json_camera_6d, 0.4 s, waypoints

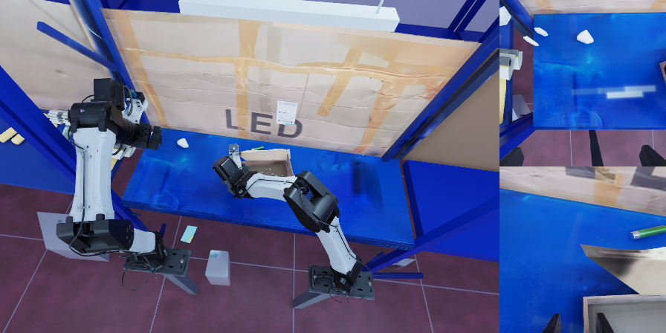R -60 2 1036, -8 -34 94, 100 -5 7, 29. L -318 -82 777, 3 9 100, 99 14 -4, 95. Camera 938, 3 -54 -84
{"right": {"position": [-0.060, 0.002, 1.036], "rotation": [-0.019, -0.940, -0.341, 0.996, -0.046, 0.071], "gripper": 0.029}, "left": {"position": [-0.318, -0.082, 0.777], "rotation": [0.140, -0.987, 0.084, 0.990, 0.137, -0.043], "gripper": 0.095}}

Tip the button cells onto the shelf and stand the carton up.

{"right": {"position": [-0.058, 0.008, 1.043], "rotation": [-0.043, -0.948, -0.316, 0.995, -0.068, 0.069], "gripper": 0.026}, "left": {"position": [-0.318, -0.082, 0.777], "rotation": [0.140, -0.987, 0.084, 0.990, 0.137, -0.043], "gripper": 0.095}}
